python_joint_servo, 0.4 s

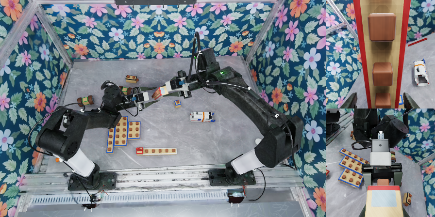R joints 26 84 80 -38 -53 -71, 274 -17 305, 2 90 -43, 84 22 50, 32. L joints -23 94 36 59 51 31, 318 26 218, 27 -96 -1, -82 -22 -52, 52. Camera -148 10 877, 51 -2 -86, -3 -100 1
right.servo_j([0.459, 1.473, 1.394, -0.667, -0.921, -1.246])
right.gripper.move(0.032)
left.servo_j([-0.410, 1.635, 0.629, 1.033, 0.883, 0.547])
left.gripper.move(0.052)

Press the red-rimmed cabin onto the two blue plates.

right.gripper.move(0.000)
left.servo_j([-0.418, 1.643, 0.636, 1.014, 0.870, 0.544])
left.gripper.move(0.053)
